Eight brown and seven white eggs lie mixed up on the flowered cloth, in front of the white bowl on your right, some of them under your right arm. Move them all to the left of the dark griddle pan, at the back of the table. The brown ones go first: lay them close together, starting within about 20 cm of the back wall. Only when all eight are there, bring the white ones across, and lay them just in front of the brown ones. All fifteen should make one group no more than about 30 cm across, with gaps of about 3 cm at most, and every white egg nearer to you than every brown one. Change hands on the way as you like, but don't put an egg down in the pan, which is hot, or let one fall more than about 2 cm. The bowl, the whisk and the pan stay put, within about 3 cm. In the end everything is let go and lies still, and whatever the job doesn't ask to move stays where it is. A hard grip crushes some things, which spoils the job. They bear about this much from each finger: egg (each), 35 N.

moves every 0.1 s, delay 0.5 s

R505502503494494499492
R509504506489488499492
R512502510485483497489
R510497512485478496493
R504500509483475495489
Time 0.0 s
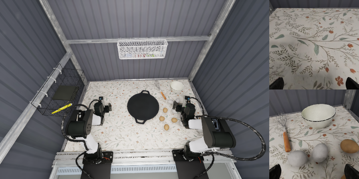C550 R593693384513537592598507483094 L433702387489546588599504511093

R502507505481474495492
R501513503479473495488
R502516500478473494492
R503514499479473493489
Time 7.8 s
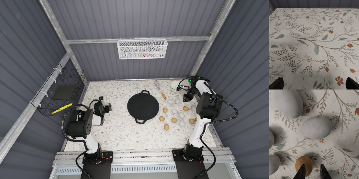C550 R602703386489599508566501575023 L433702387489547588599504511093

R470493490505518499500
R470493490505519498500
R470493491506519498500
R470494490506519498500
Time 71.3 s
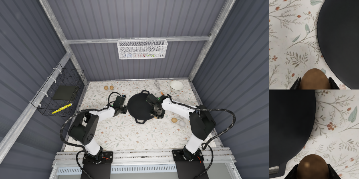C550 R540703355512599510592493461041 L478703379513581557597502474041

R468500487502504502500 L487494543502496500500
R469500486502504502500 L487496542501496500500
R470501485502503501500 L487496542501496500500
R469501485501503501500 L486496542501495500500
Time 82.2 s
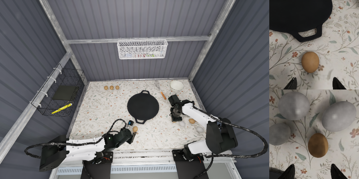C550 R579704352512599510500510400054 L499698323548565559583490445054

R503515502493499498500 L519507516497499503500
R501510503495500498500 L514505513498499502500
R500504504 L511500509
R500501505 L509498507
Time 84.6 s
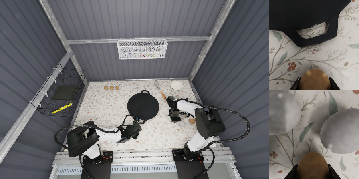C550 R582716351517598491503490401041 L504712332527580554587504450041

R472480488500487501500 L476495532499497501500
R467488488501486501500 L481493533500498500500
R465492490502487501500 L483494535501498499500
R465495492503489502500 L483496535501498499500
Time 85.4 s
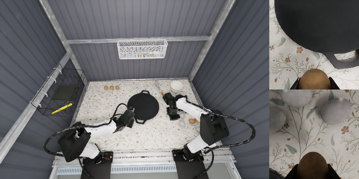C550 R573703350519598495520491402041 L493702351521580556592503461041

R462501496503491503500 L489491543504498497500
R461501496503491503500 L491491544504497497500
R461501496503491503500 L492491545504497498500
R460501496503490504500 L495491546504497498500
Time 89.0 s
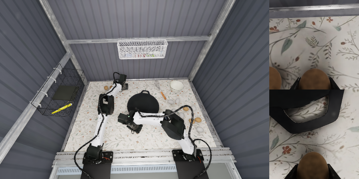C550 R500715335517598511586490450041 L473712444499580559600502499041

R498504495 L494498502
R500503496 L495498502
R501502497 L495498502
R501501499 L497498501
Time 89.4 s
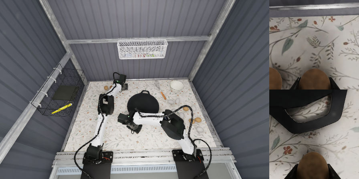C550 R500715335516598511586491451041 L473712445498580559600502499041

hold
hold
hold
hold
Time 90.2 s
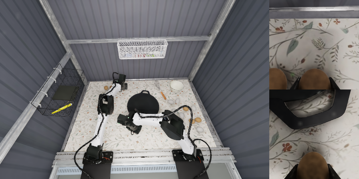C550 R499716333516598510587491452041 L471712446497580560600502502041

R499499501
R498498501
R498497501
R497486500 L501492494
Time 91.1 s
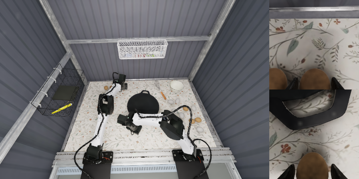C550 R499717333516598510587490452054 L471712446497580560600503502050

R539469510500485500500 L513459469508507497500
R546481514500484498500 L518469467507508497500
R548493518500483498500 L521479465506509496500
R544497519501482499500 L521482465506509496500
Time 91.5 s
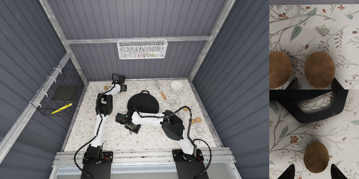C550 R497711333516598510588490454054 L469713440496583556600504502050

R540496520502481501500 L520482465507509496500
R537494521503481502500 L519481465508509496500
R536494522503481503500 L520480466508509496500
R536495522503481502500 L520481467508509495500
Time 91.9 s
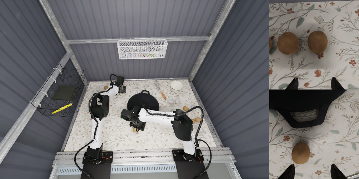C550 R505702334516598511593489466054 L469703428498581558600503499050

R537496521503480502500 L520483466508509495500
R536497520503480502500 L519485464507509495500
R537497520503480502500 L519486464507509496500
R536497520503479502500 L519486464507509496500
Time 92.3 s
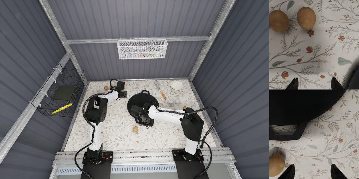C550 R521702339518598511597484483054 L473703413504581559600501492050

R535498520503479502500 L518486463506509496500
R534498519503479502500 L518488462506509495500
R534499518503479503500 L517489463506508495504
R534498518503479503500 L517490462505508495500
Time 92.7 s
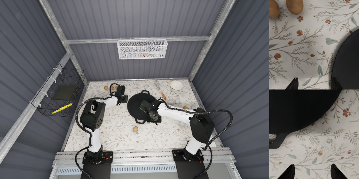C550 R533702343516598513599484497054 L477702402509579561599499486050

R534498518503478503500 L517491462505508495500
R533498519503478502500 L517491461505508495500
R533499519503478502500 L516492460504508495500
R533499518504478502500 L516493460504507495500
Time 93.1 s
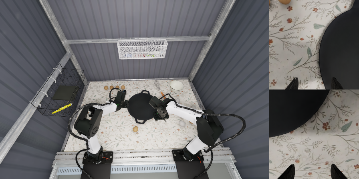C550 R547702349515598515597483515054 L481701388516576563598498478051

R534499518504478503500 L515494461503507495500
R534499518504478503500 L515496460503506495500
R533498519505477503500 L513497460503506495500
R532499519505477502500 L512497460503505495500
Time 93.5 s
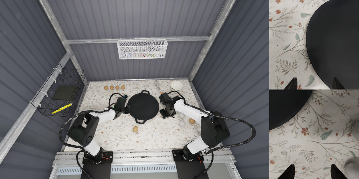C550 R560703354512598516594484531054 L485700375522574563595497470053

R532499521505477502500 L510497461503505495500
R532500522505477502500 L510497462503504496500
R533498525505478502500 L509498461502504496500
R533496527506478503500 L509499461502504496500
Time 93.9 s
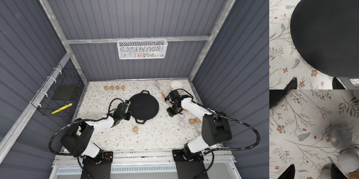C550 R573703359509598518587484546054 L489699362530572562592495462053

R533495527506478503500 L506501461501503497500
R532496524506478503500 L504503462501502498500
R521497517505483502500 L500505473
R517497514505484502500 L497506476500500500500
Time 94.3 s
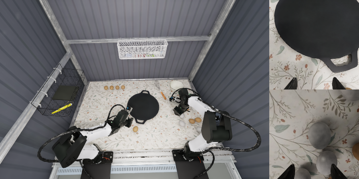C550 R585705361505598518578485561054 L493698349537570561589493454053

R515497512504486502500 L496507479499499500500
R516497513504488503500 L497507477499500500500
R515497511503490503500 L497507480499500500500
R511497508503492503500 L495507484
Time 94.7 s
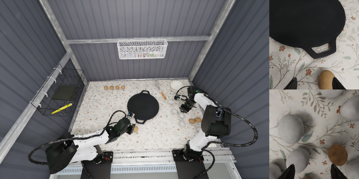C550 R598705368501598520567484573054 L498697337545566560584490447053

R507497507502493503500 L494508487500499502500
R507497506502495503500 L494508488
R507497506502496503500 L493508490
R507497505502497503500 L493507490
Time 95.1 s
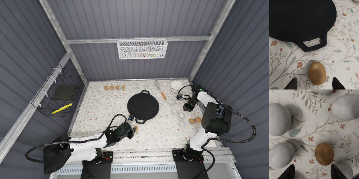C550 R604705371499598522557483580054 L500696330548565559583489445053

R506497505502497503500 L493507490499499501500
R505497505502497503500 L493507491
R502498504502498503500 L492507494
R500498503502499503500 L492507496
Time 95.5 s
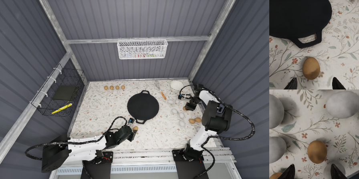C550 R607705372497597522552483584054 L501697326549565559582488444053

R499497502502500504500 L492507497
R499497502502500504500 L492507497
R499497502502501504500 L493507497
R499498502502501503500 L494506497
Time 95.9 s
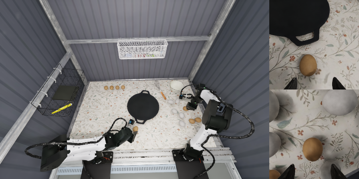C550 R610705373496597522549482585054 L501696324550564558582488444053

R499499501 L496504498
L498502499
hold
hold
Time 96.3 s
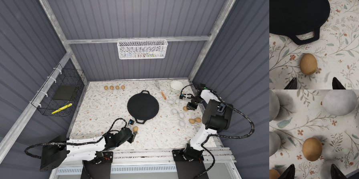C550 R610705373495597523549483585054 L500697324549565559582488445053

hold
hold
R501507501498500500500 L503508505499500504500
R501514502496500501500 L506515511498499507500
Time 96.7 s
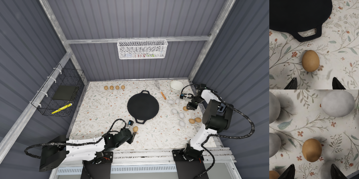C550 R609705374493597524550483585054 L499698323548565559583489445053

R500523503494500502500 L510522517496498511500
R499528504493500502500 L518518523496497510500
R498525504494500502500 L524509526497497507500
R497521505495500501500 L524509524498498505500
R498514504496500501500 L517506518498499504500
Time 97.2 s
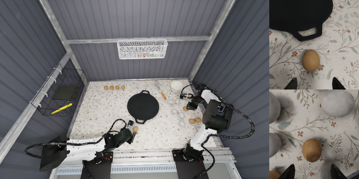C550 R609705374492597523550484585054 L499701323546568558583491445053

R498510504 L513504513
R499505502 L510499509
R498503501 L508498507
R498502501 L508497506
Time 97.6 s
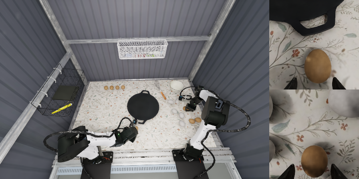C550 R609714373490598515550492586054 L501711328531578555586501449053

R498502501 L508496506
R498502501499500500495 L508496506500500499495
R498502501499500500495 L508496506500500499495
R498501501499500500494 L507497505500501499494
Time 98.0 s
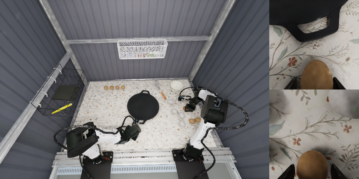C550 R609716374489598513550494586054 L503713331527580554587504450053

R498501500499500500494 L503499502499501499494
R498500500499500500494 L501500500499501500494
R498500499499500500494 L502500499499501500494
R499500499499500500494 L501500499500500500494
R500500498499500500494 L501500499500500500494
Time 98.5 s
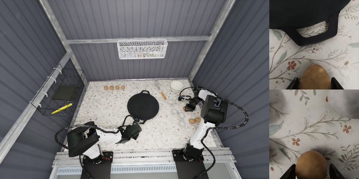C550 R609717374489598513550494586049 L504713332528579555587504450049

R500500499500500499494 L500500499500500500495
R500500499500500499495 L500500499500500500495
R500500499500500499507 L500500499500500500507
R500489499 L499489500
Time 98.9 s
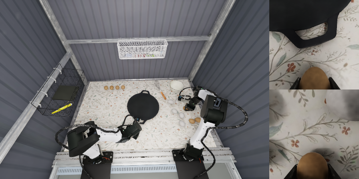C550 R609717375489598513550494586042 L505712333528579554586503450041

R500477498 L498477501
R497464498500503500500 L492468509500498500500
R496453498500507500500 L486462516501497499500
R484454492500512500500 L475472525501495501500
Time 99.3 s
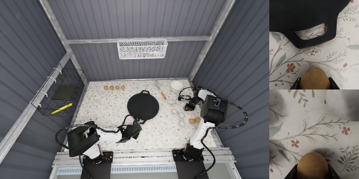C550 R609717375489598513551494586041 L505712333528579554586503450041

R474459487501515501500 L468485526500495503500
R464473480500517501500 L467495527500496503500
R460486476498519502500 L469497528500497502500
R459496476498520502500 L471495530501498501500
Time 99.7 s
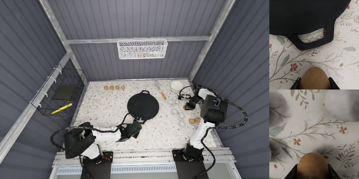C550 R609713375489599512551496586041 L505706334529579554587502451041

R461499479499521501500 L473494530502499500500
R463498483501521501500 L475494531503499500500
R465496487503522500500 L478493533503499499500
R465496489503522500500 L479492536504499499500
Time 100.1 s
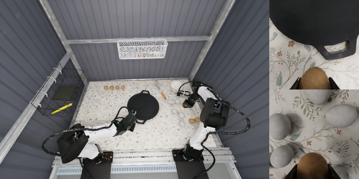C550 R602702375490598515559494580041 L496702343523579556591504458041

R465497489503523500500 L479492538504498498500
R464498489503523501500 L479491538504498498500
R465499488504523501500 L478491538505498498500
R465498489504523501500 L478491538505498499500
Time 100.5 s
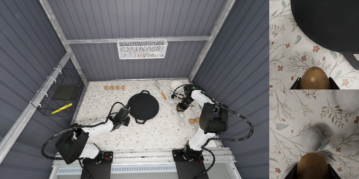C550 R585702365491599510573500569041 L484703354516581557593506465041

R464498490504523501500 L478491538505498499500
R464498491505524501500 L477491539505498499500
R464499491505524501500 L477491539505498499500
R465498490505524502500 L476491539505498499500
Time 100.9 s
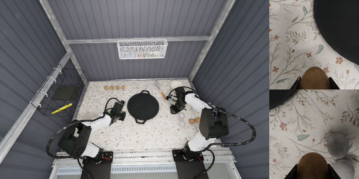C550 R574703361493599510582500557041 L475703363513581557595506470041

R464498492505524502500 L476491539505498499500
R464498492505524502500 L475491539505498500500
R464498492505524502500 L475492539505497500500
R464499492504525502500 L475492539505497500500
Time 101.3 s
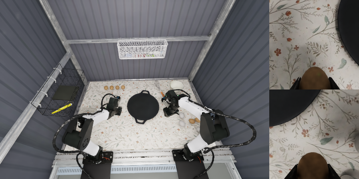C550 R561703356496599510590499543041 L466703374509581558597507476041

R463500494504525502500 L474492539504497500500
R461500496504525502500 L473492538504497500500
R459497498506524503500 L472493537504496500500
R458495498506524503500 L472495534502496500500
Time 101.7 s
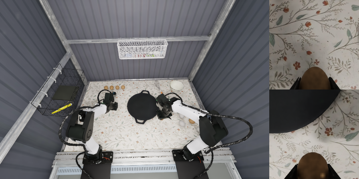C550 R546704350498599511597499525041 L456703387504580560598508482041

R459496498506524503500 L472497533501496500500
R459497497505524502500 L472497533501496500500
R461498495504524502500 L472497533501496500500
R462497493504524501500 L472498532501496500500
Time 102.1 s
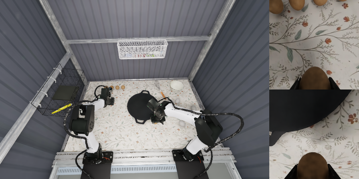C550 R535706344502599510600497507041 L446702399500579562599509488041

R463497493504523501500 L471498532501496501500
R463499493503523499500 L471500531500496501500
R466501493503522498500 L472502530499495500500
R479501497503518498500 L480502520499497500500
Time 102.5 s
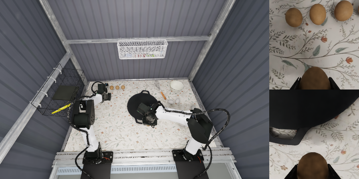C550 R521706340503599512599498489041 L437702411496578563599510495041

R486505498503515497500 L484507515498497500500
R491507500502513496500 L487511511498497500500
R488509502502512495500 L487511515499497500500
R490509501503509496500 L487510512499497500500
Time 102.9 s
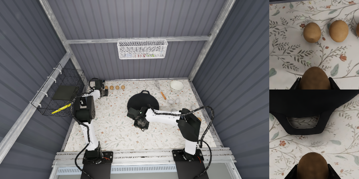C550 R507707336505599512596498471041 L427702422492577563599511500041

R496508503503506496500 L489508509
R501507504503504497500 L491506507
R502506507503503497500 L493505506
R501506507503502498500 L494505506500498500500
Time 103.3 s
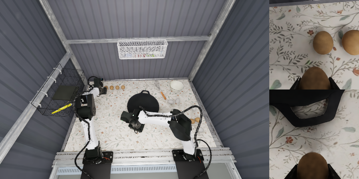C550 R501709333509599510591496460041 L423704427490578562599510502041

R501506507503501498500 L494505507
R500506507503501498500 L493504507
R500506508503501498500 L493503505
R499504508504501499500 L494501504
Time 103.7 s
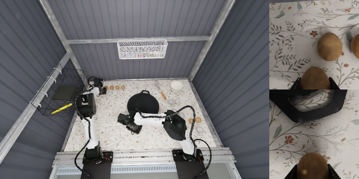C550 R498713332513599508588492454041 L421709430490579560599510503041

R499501508504500500500 L494498504
R499500507504500500500 L494496505
R500500507504500500500 L495496504
R500500507504500499500 L495496504
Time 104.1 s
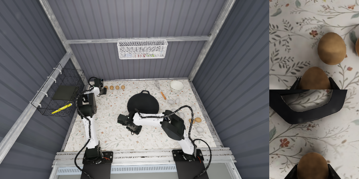C550 R499716332515599507588490453041 L421712431490580559599510503041

R500500507504500499500 L495497504
R500500506503500499500 L496497504
R500500505 L498497503
R500500503 L499498502
